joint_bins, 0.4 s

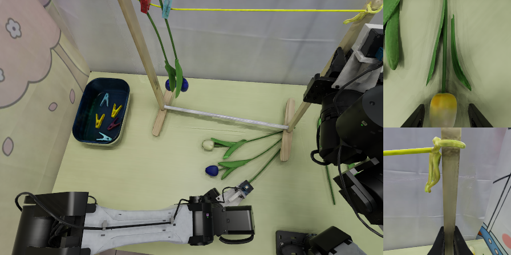R joints 34 61 60 -3 43 -2, 342 -218 389, 99 -16 -6, -16 -98 9, 12. L joints -82 102 61 -33 -11 -33, 82 -48 24, 24 -23 -94, -74 -68 -2, 55. Camera 54 5 718, 36 8 -93, 11 -99 -4

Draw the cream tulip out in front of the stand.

128 128 128 128 128 128 0 129 128 129 127 130 129 120
